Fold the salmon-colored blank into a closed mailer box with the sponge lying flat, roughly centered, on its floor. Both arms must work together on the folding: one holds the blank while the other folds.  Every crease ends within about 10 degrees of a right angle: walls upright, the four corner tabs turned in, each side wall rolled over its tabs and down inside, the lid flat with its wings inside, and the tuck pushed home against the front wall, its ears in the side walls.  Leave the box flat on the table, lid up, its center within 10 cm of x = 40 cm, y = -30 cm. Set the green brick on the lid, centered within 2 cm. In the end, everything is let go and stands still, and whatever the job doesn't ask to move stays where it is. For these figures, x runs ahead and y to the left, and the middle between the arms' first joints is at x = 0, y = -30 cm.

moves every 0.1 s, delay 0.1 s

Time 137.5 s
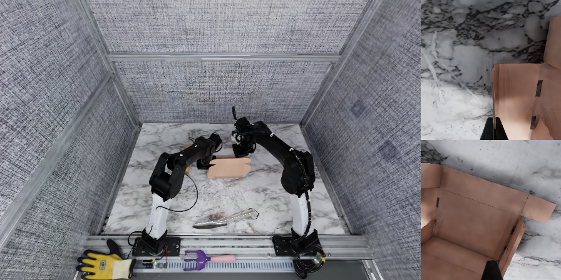C550 R535697381482598509595515527000 L494714373499599512600501504002

R506521502496526486500
R507518504498519489500
R506515508500512491500
R506521511502506493500
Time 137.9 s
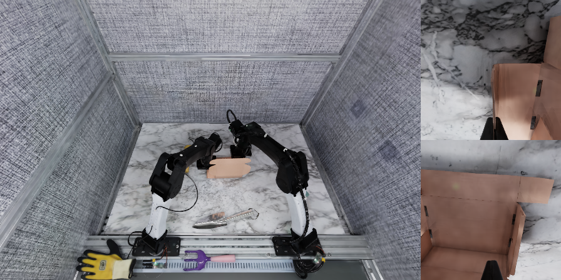C550 R535699378491599505599509507000 L494714373499599512600501504002

R506529513503503494500
R506536513503502495500
R507539512503501495500
R506529515504501496500
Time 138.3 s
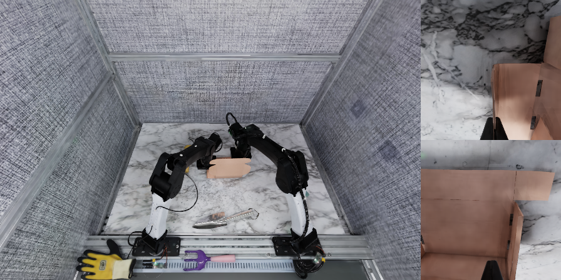C550 R537705377493600503600507505000 L494714373499599512600501504002

R506521517505501496500
R510515518506501499500
R515514516504501500500
R519512514504500504500
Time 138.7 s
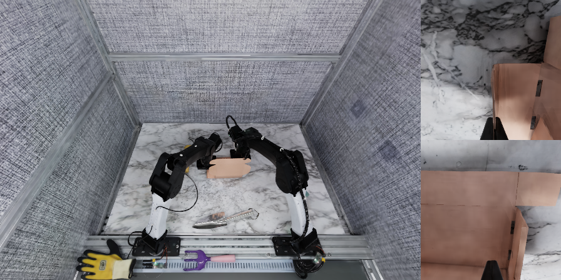C550 R538710377493600503600507504000 L494714373499599512600501504002

R520503517505500508500
R518501517506499511500
R515500518507498513500
R512504517507498513500
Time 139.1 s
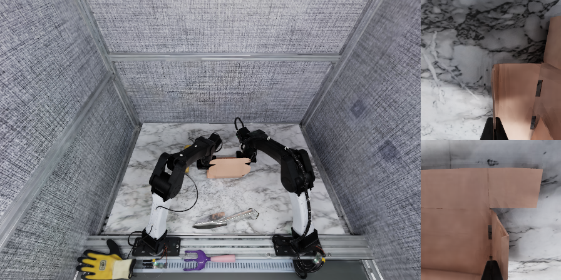C550 R544712377484599501599516501000 L494714373499599512600501504002

R512508517507498513500
R510509517507498513500
R508509516507497513500
R506508516507497511500
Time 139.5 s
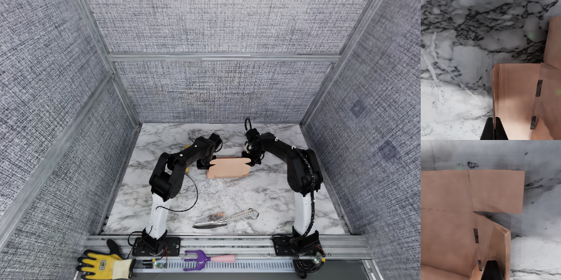C550 R548715377470595501595530500000 L494714374499599513600500504002

R504506516507497509500
R501502516507497505500
R500501515507498503500
R500500514507498501500
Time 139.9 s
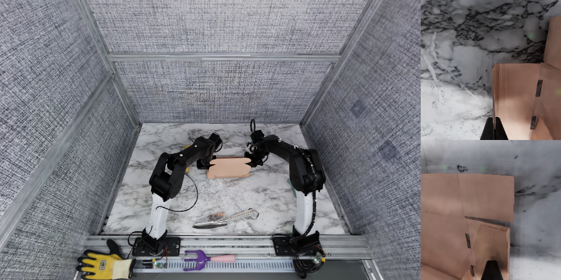C550 R549717378463593502593537501000 L494714374499599513600500504002

R502501512506498500500
R505496512506498500500
R508492512506499500500
R510492511505499499500
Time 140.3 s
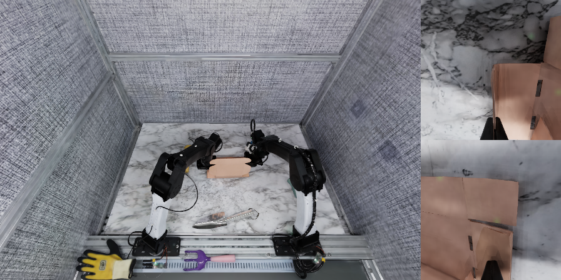C550 R549717379462593503593538502000 L494714374499599513600500504002

R511493510504499499500
R508495508504499499500
R506496507503499499500
R503496507503499499500
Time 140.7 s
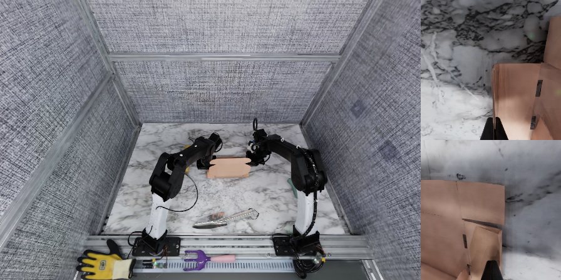C550 R551716380462593504593538502000 L494714374499599513600500504002

R503496507503499499500
R503496507503499499500
R503496508504500500500
R502496508503500500500
